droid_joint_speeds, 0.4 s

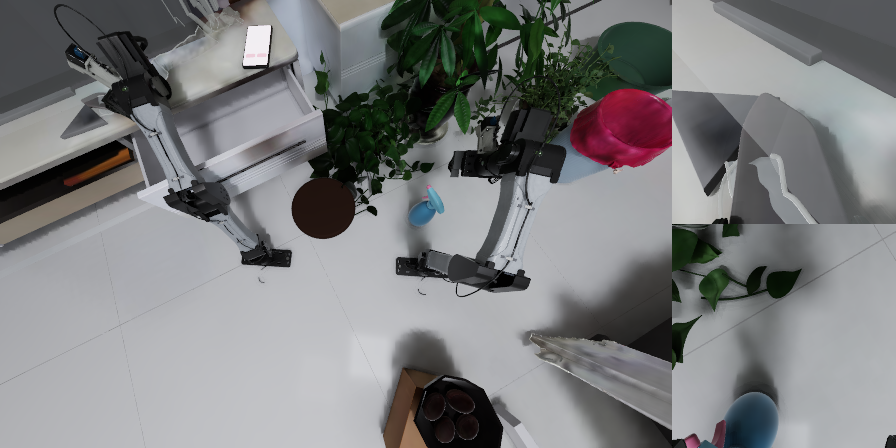R joints -12 77 97 -84 -6 -12, 277 -351 295, 45 0 -89, 1 -100 0, 92. L joints 25 113 140 -61 -53 -26, 354 625 427, 11 94 -33, 99 -13 -4, 56. Camera -76 -12 882, 26 6 -97, 7 -100 -4

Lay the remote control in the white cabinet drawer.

[0.00, 0.00, 0.00, 0.00, 0.00, 0.00, 0.00, -0.03, -0.53, -0.71, 0.34, 0.29, 0.23, 0.45]
